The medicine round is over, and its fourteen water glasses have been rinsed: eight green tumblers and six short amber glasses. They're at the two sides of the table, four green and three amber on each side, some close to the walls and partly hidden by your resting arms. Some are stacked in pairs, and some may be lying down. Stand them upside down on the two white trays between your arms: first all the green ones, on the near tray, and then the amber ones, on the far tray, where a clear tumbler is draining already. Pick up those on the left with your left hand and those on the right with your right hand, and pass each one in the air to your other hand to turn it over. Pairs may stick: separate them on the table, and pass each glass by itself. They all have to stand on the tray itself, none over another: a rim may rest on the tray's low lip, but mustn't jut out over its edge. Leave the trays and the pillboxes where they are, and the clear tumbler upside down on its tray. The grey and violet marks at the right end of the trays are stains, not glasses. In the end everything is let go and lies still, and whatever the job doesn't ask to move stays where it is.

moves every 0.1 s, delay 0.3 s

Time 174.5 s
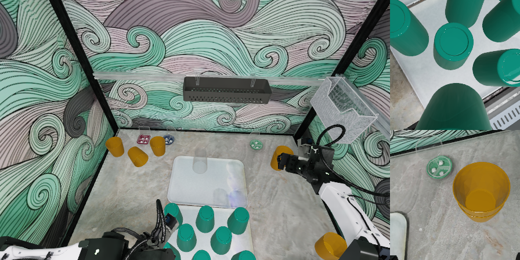C546 R601667367500563577598517486092 L477662282531589534583492445064

R510513513502503493500 L493530506504498505490
R507508513503502494500 L494526506504498504490
R506508513502502495500 L491529506504498505490
R505510511501502496500 L490527506504498506490
R504510509501502496500 L490522506504498506490
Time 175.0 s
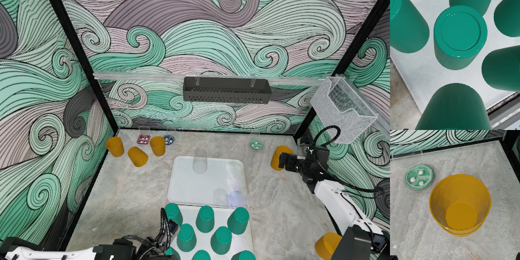C546 R606671372512560579598506481092 L477675282529589535583495445064

R503508507501501497500 L490515506504498505490
R502507505 L489514506504498505490
R502508503 L488514506504498506490
R502509502 L487516505504498507490
R501510501 L486516505504498507490
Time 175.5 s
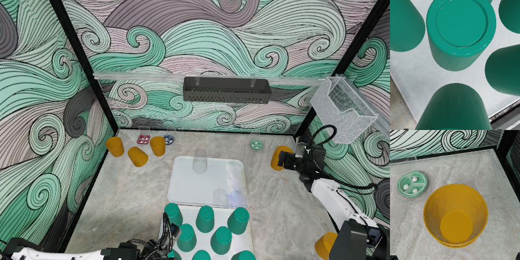C546 R608671375516558580598502480092 L478682282529589536583494445064

R501510501 L486517505504498507490
R501510501 L486516505504498507490
R501510501 L486512505504498507490
R501510501 L487509505503498506490
R501510501 L486508505503498506490
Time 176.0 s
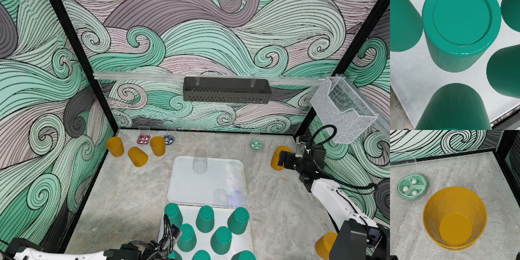C546 R608671375516557581598501480092 L478685282529589536583495445064

R501509501 L486508505503498507490
R501506501 L485509505503498507490
L485509505503498508490
L484509504503498508490
L484509504503499508490
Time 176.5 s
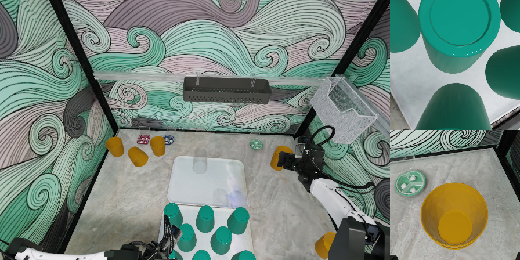C546 R608673375516558580598501480092 L478686282530588536583494445064

L484509504503498508490
L484509505503498508490
L484509505503498508490
L484509505503498508490
L484509505503498508490
L484509504503498508490
L485508504503498507490
L486507504503498507490
L486507504503498507490
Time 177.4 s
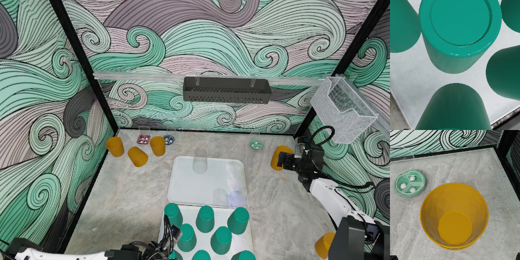C546 R608674376516558580598501480092 L478686282530588536583494445064

L486506504502498507490
L486507504502499507490
L486507503502499507490
L486507502502499507490
L486507502502499507490
L486507503502499507490
L486507503502499507490
L486507503502499507490
R500507506 L486511505502499507490
R501514512 L486516506502499507490
R502523521 L488514505502499506490
R503527527 L493508505502499504490
